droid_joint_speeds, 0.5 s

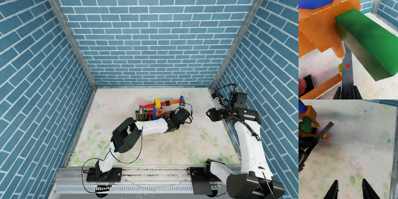R joints -15 62 68 -61 -18 -23, 275 -321 259, 60 15 -79, 24 -97 0, 34. L joints -62 125 94 -6 -32 -22, 355 -172 143, 78 -36 -51, -41 -91 1, 17. Camera -123 35 861, 64 0 -77, 0 -100 -1

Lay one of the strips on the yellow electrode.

[0.00, 0.00, 0.00, 0.00, 0.00, 0.00, 0.64, 0.00, 0.00, 0.00, -0.01, 0.00, 0.00, 1.00]
